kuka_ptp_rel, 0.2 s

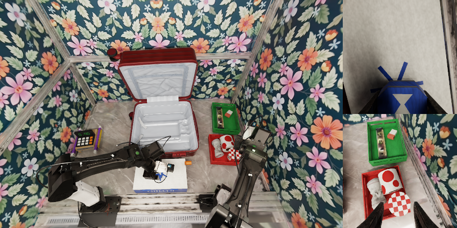R joints -35 51 53 -48 -11 -11, 236 -430 221, 66 -24 -71, -34 -94 1, 44. L joints -62 87 62 -47 12 36, 124 5 103, -4 -34 -94, -99 17 -2, 56. Camera -135 -72 897, 64 0 -77, -2 -100 -2

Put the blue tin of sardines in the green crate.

L: PTP_REL {A1 -0.04, A2 0.04, A3 -0.02, A4 0.03, A5 0.17, A6 -0.15}
L: GRIP(69.1)
